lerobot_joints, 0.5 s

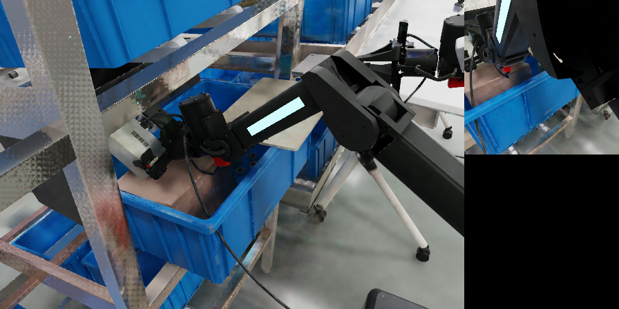R joints 21 79 9 60 12 94, 337 -157 266, 98 14 -15, 15 1 99, 12. L joints -10 156 109 19 -14 -6, 678 172 108, 89 9 -45, -9 100 1, 72. Camera 210 635 610, 38 -68 -62, -87 -49 0
{"right_j1.pos": 20.6, "right_j2.pos": 79.2, "right_j3.pos": 9.5, "right_j4.pos": 60.1, "right_j5.pos": 12.4, "right_j6.pos": 94.0, "right_grip.pos": 14, "left_j1.pos": -9.7, "left_j2.pos": 155.9, "left_j3.pos": 108.7, "left_j4.pos": 18.6, "left_j5.pos": -13.6, "left_j6.pos": -6.3, "left_grip.pos": 83}

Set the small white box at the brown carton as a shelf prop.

{"right_j1.pos": 20.6, "right_j2.pos": 79.2, "right_j3.pos": 9.5, "right_j4.pos": 60.1, "right_j5.pos": 12.4, "right_j6.pos": 94.0, "right_grip.pos": 0, "left_j1.pos": -12.6, "left_j2.pos": 138.9, "left_j3.pos": 85.7, "left_j4.pos": 19.3, "left_j5.pos": -24.5, "left_j6.pos": -12.7, "left_grip.pos": 79}
